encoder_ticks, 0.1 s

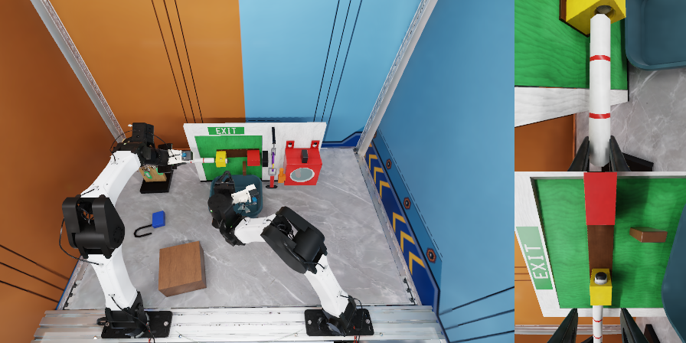R joints 53 124 74 51 56 91, 435 44 187, 100 -4 -1, -1 1 -100, 40. L joints -1 114 103 -43 28 88, 511 220 196, 51 -48 -72, -82 -1 -57, 18. Camera -123 -69 888, 64 0 -77, -1 -100 -1
2650,3460,2886,2627,2683,3086,40,2037,3347,3225,1556,2371,3051,18

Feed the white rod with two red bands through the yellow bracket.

2650,3460,2886,2627,2683,3085,39,2037,3352,3226,1551,2362,3049,15
